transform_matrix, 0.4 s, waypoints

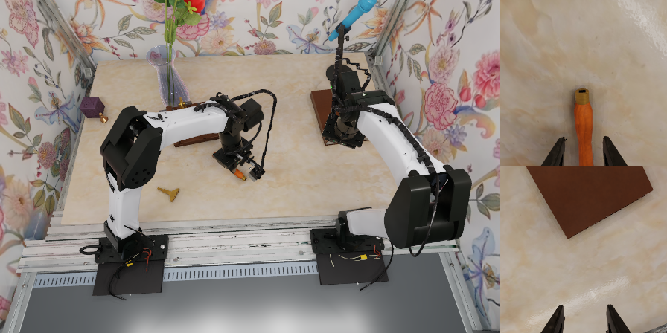R 257 -298 142, 30 -14 -95, -41 -91 1, 35. L 230 2 52, -8 -6 -99, -68 73 2, 35. Camera -191 -34 829, 47 -1 -88, -4 -100 -1
right matrix: 0.864 -0.408 0.295 0.257 -0.384 -0.913 -0.140 -0.298 0.326 0.007 -0.945 0.142; gripper: 0.035
left matrix: -0.727 -0.681 -0.084 0.230 -0.679 0.732 -0.056 0.002 0.099 0.016 -0.995 0.052; gripper: 0.035

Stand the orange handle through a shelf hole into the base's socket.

right matrix: 0.864 -0.408 0.295 0.257 -0.383 -0.913 -0.140 -0.298 0.326 0.008 -0.945 0.142; gripper: 0.036
left matrix: -0.672 -0.719 0.179 0.205 -0.691 0.695 0.200 -0.024 -0.269 0.011 -0.963 0.078
